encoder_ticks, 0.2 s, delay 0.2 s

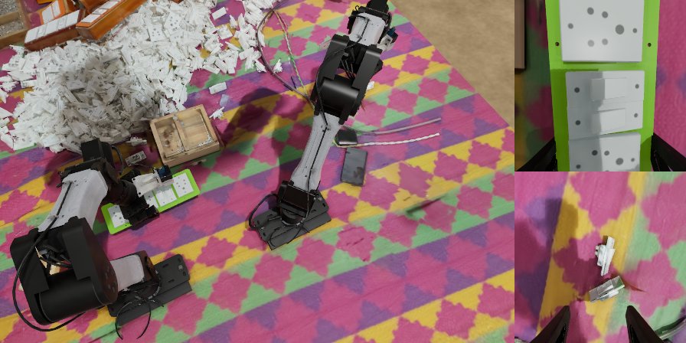R joints -51 118 97 -51 9 29, 273 -579 91, 7 -32 -95, -99 -15 -2, 53. L joints -7 75 37 -48 18 80, 191 122 45, 3 -31 -95, -100 -2 -3, 80. Camera -197 4 864, 38 -19 -91, -45 -90 1
1466,3396,3150,1462,2146,2376,53,1964,2897,2474,1499,2252,2963,80

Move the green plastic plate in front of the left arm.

1477,3425,3138,1516,2215,2481,54,1966,2916,2442,1550,2273,2970,66
